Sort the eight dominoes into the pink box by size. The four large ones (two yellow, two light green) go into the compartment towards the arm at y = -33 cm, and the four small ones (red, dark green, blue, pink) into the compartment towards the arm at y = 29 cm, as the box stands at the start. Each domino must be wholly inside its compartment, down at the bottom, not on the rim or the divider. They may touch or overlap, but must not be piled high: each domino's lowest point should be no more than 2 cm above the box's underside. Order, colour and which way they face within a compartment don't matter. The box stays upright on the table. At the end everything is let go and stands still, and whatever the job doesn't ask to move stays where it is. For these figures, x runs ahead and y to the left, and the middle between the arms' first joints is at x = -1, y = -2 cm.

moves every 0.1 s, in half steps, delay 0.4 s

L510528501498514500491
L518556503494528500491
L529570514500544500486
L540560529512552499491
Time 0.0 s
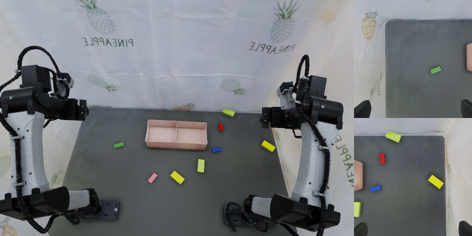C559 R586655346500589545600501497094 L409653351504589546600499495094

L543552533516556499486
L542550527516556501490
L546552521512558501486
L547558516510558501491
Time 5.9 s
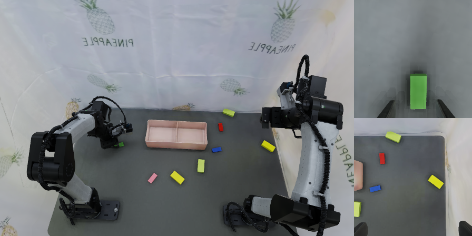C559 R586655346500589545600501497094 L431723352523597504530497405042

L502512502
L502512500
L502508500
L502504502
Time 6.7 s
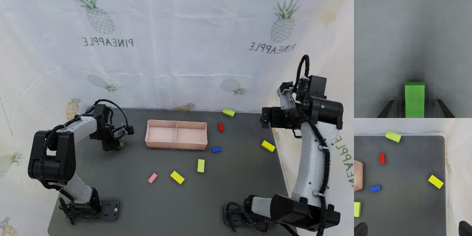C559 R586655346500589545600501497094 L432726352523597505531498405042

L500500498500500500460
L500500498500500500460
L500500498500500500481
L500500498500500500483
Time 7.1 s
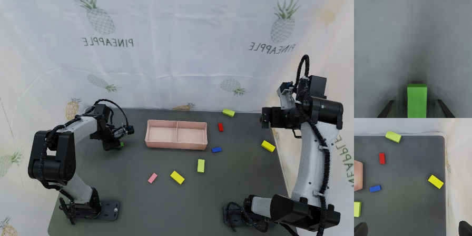C559 R586655346500589545600501497094 L432726352523597506531498405042

L500500498500500500483
L500500498500500500483
L500478498
L500456498
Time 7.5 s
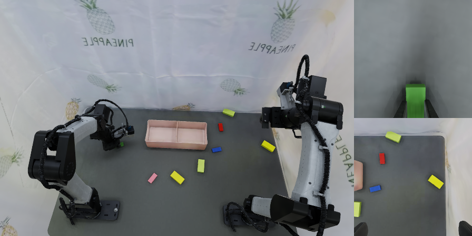C559 R586655346500589545600501497094 L432726352523597506531498405018

L500456498
L500458500
L500462506
L501468508
L501468510
L501472510
L500484504
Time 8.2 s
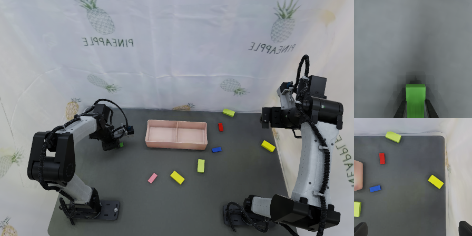C559 R586655346500589545600501497094 L432725351523597504531496405018

L500496500
L500500498
hold
hold
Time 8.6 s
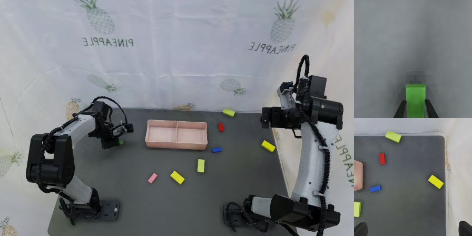C559 R586655346500589545600501497094 L432721352523597506531499405018

hold
hold
hold
hold
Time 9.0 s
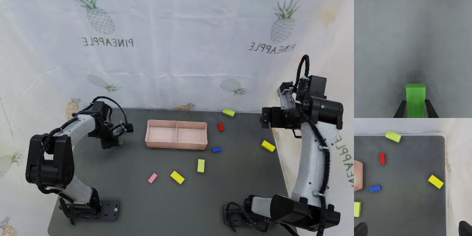C559 R586655346500589545600501497094 L432721352523597506531498405018

L513480507502484500490
L527458512502468500490
L542448519502454504490
L544450521503444508490
L544464519499438510490
L543474517495434510490
L544476519495430510490
L544478523497430510490
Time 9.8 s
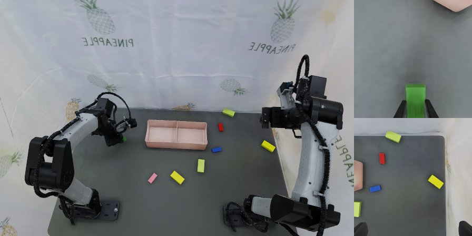C559 R586655346500589545600501497094 L440713355524597511544500410018

L544486521495428512490
L542494521493428513490
L542496525495428512490
L542494529497428512490
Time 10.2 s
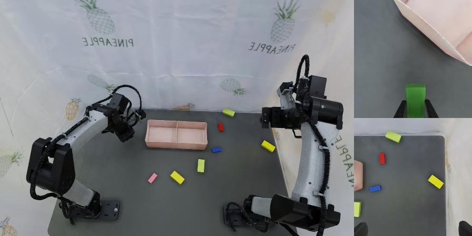C559 R586655346500589545600501497094 L452706357520597517566500425018

L545496539501432510490
L547500545507436508490
L546518551508440505490
L546532553512442501490
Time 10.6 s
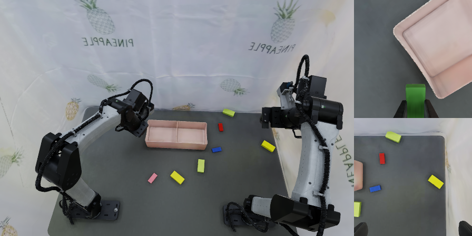C559 R586655346500589545600501497094 L463702359514597519585498447018

L536560547510442501490
L527580540508442499490
L513586535508456501490
L500584528508470503490
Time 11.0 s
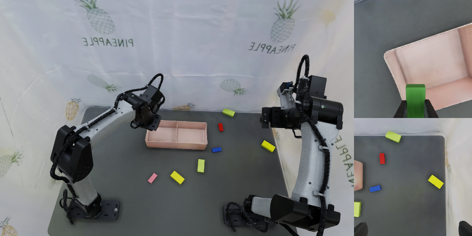C559 R586655346500589545600501497094 L474700363510597523595497470018

L487582519507482508490
L485566517505490510490
L487562517505494510490
L485558517507494510490
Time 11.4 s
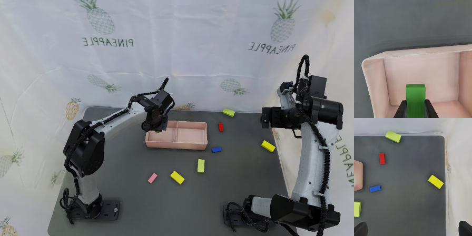C559 R586655346500589545600501497094 L479709365507597523599495490018

L483562513505496510490
L483562511505496512490
L483558511505496512490
L483554511505496512490
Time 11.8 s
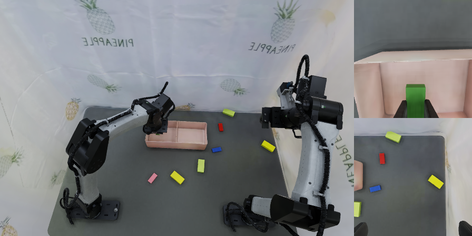C559 R586655346500589545600501497094 L479714364507597523600495493018

L483554511505496512490
L481556511505496512490
L481552511505496512490
L481544511505496512490
